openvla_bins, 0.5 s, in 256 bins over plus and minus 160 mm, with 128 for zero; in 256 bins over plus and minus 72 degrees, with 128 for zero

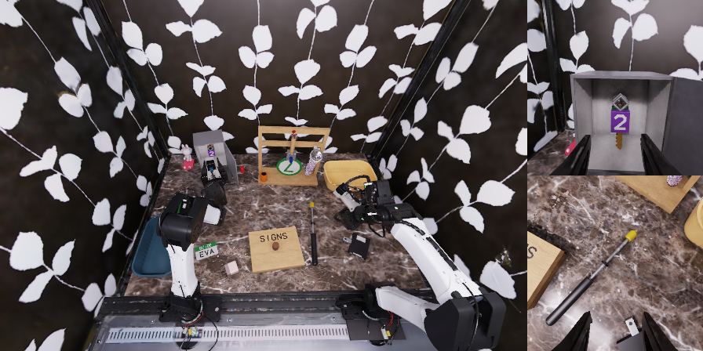R 286 145 800, -34 18 92, 81 -44 39, 46. L -218 -56 910, -28 -86 44, 96 -22 18, 49. Camera 873, 1 -64 -77

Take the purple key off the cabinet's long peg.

128 128 128 128 128 128 129 128 129 129 128 128 128 135
